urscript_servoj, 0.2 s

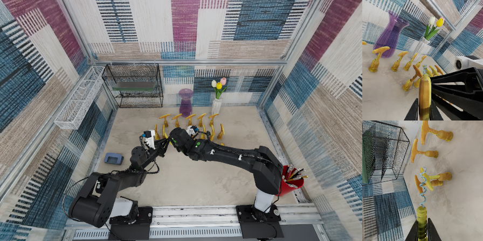R joints 58 106 81 -10 25 96, 341 103 195, 74 40 -54, -38 -41 -83, 10. L joints -17 76 14 61 25 -33, 318 133 191, 74 -67 -3, -54 -63 56, 13. Camera -113 60 883, 63 0 -78, -1 -100 -1
servoj([1.0073, 1.8514, 1.4096, -0.1759, 0.4347, 1.6755]) # right
rq_move(227) # right
servoj([-0.2996, 1.3341, 0.2507, 1.0697, 0.4327, -0.5723]) # left
rq_move(220) # left

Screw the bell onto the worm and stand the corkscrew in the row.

servoj([1.0127, 1.8530, 1.4169, -0.1878, 0.4056, 1.6688]) # right
rq_move(255) # right
servoj([-0.2996, 1.3333, 0.2507, 1.0705, 0.4333, -0.5756]) # left
rq_move(255) # left
